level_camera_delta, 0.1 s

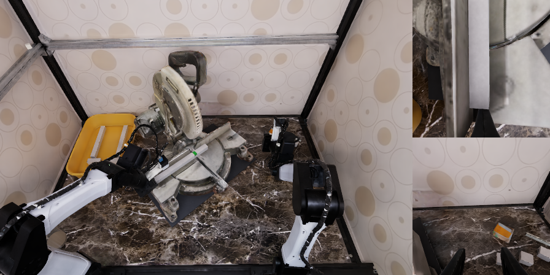R 268 745 643, 1 29 96, 100 3 -2, 42. L -211 770 425, 23 90 37, 64 14 -76, 0. Camera 882, -1 77 64, 100 1 0

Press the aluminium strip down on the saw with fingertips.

R466462486503488502522 L500500500
